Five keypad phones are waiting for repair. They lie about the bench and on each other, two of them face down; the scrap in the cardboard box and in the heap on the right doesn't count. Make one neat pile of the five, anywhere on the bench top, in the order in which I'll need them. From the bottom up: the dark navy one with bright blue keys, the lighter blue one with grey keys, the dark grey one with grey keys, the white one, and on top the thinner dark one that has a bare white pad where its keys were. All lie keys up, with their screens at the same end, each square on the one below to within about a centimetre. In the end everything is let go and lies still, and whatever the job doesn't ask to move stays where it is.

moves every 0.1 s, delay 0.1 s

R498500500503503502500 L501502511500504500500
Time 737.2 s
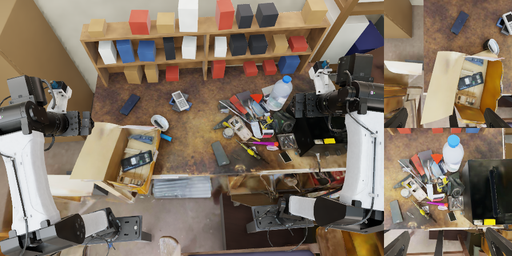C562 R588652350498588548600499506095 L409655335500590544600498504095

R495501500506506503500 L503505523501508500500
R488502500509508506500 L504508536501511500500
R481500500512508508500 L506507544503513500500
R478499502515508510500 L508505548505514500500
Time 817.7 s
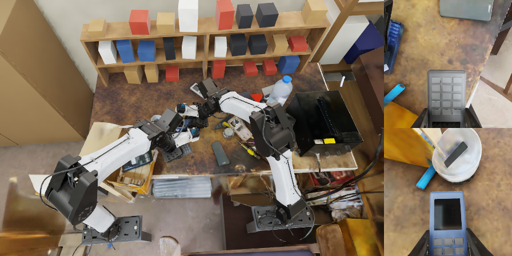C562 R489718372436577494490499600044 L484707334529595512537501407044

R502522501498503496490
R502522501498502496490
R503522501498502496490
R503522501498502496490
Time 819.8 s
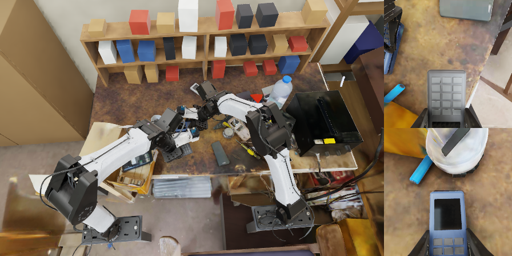C562 R490725373439579494493502600044 L484707334529595512537501407044

R499503501
R500502501500500500523
R500502501500500500523
R500502500500500500515
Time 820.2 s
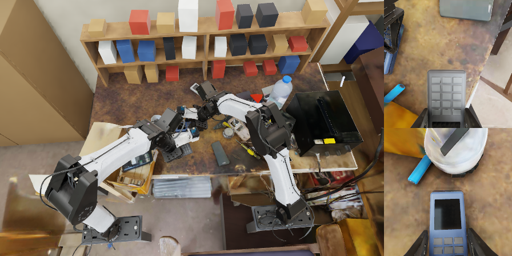C562 R489725373438579495493501600058 L484707334529595512537501407044

R500503500
R501503499
R501503499
R502491499
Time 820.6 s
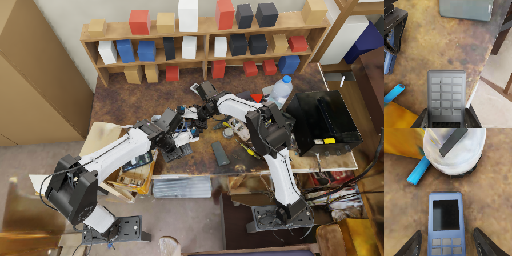C562 R489725373438578495493500600066 L484707334529595512537501407044

R503479499
R506466506499504499500
R507453514501508499500
R508446519502510499500
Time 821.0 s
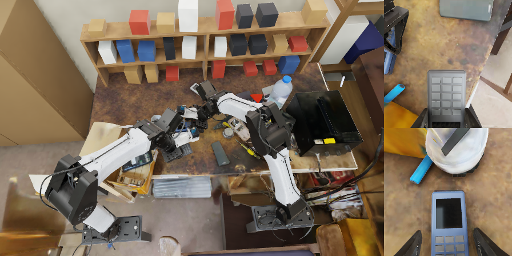C562 R490723373439579493494503600066 L484707334529595512537501407044

R511447529503514500500
R515453538503518499500
R517466535501518498500
R518473538501519498505 L500497508500502501490
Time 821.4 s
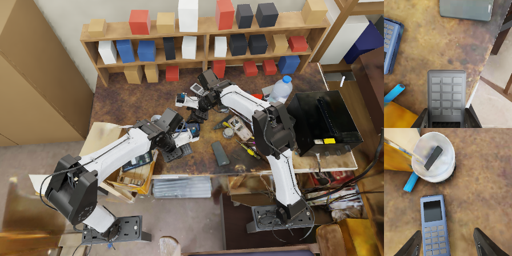C562 R491712381439579502506501600066 L484707334529595512537501407044

R517478540500520498505 L500494515499505501490
R515483536500517498500 L501492517500506500490
R516491538500517499500 L501487528500506499490
R517500537498518498500 L500485534500507499490
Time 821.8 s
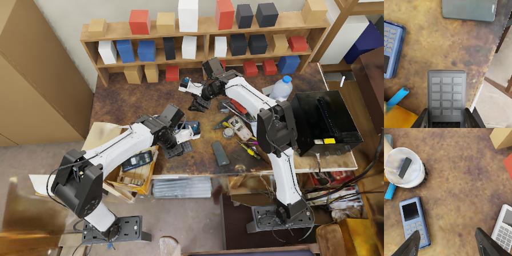C562 R495704392441579515523499597070 L484707338528595510534500406044

R517504537498518498500 L501484539500508499490
R516503541499519499500 L500486539499509499490
R517502542500519499500 L500488537498511499490
R516501542500518500500 L501490534498511499490
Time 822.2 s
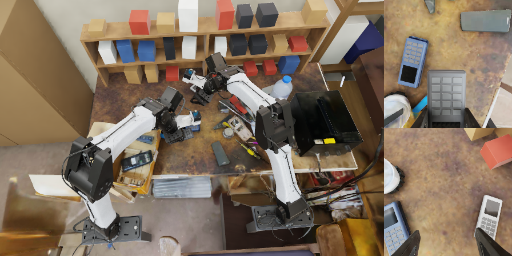C562 R499705402444580523538500592070 L485703352530595510529501404044

R516506542500519500500 L501496534498512499490
R516510540500519500500 L502500531498512499490
R515511537500518500500 L502502529498512499490
R511507530501514501500 L501501518497509499490
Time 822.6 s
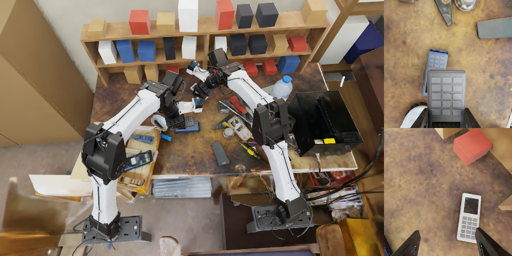C562 R503708413449580531553501585070 L487703366531595507520501402044

R509508525502511501500 L501505508497508499490
R507508521503509501500 L503508502497507499490
R505510520504508501500 L504511501498506498490
R505511518504507501500 L504511503499505498490
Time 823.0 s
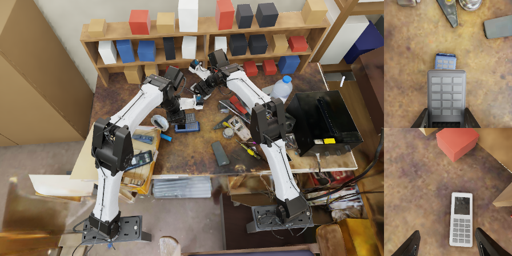C562 R505711417452580535560502580070 L487705370532595504514500401044

R506510514503505501500 L503506503499504498490
R506511512502505500500 L504504505500503498490
R506511512502504500500 L504504506500503497490
R507512513502505500500 L504504506501503497490
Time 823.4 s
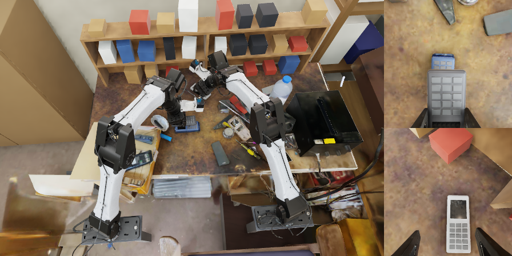C562 R505713420452579538564501577070 L488710370531595501510498401044

R507513511501504500500 L504503507501503497490
R507513511501504500500 L504502507501502497490
R507512511501504500500 L504503507501502497490
R507510510501504499500 L503501506501501497490
